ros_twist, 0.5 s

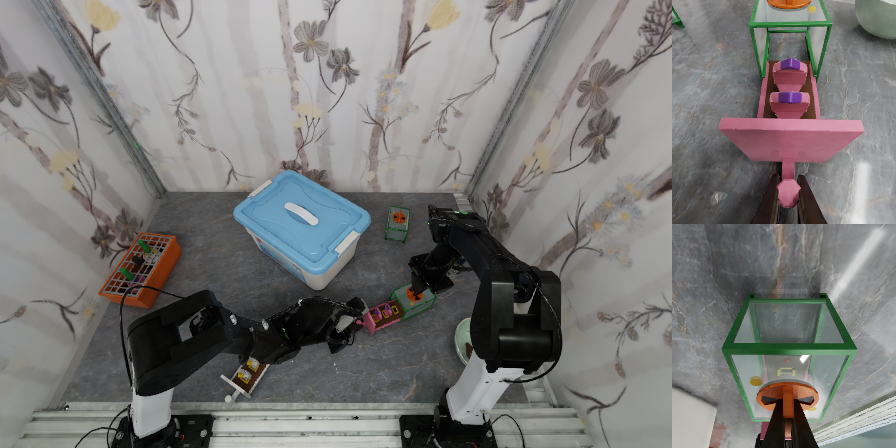R 301 -276 92, -12 25 -96, -91 -41 1, 6. L 236 -121 29, 32 -79 -53, -93 -38 0, 14. Camera -57 -60 803, 63 -1 -77, 0 -100 1

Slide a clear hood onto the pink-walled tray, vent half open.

right_twist: {linear: {x: -0.027, y: 0.065, z: -0.001}, angular: {x: 0.01, y: 0.00, z: 0.00}}
right_gripper: {position: 0.000}
left_twist: {linear: {x: 0.000, y: 0.000, z: 0.000}, angular: {x: 0.00, y: 0.00, z: 0.00}}
left_gripper: {position: 0.000}
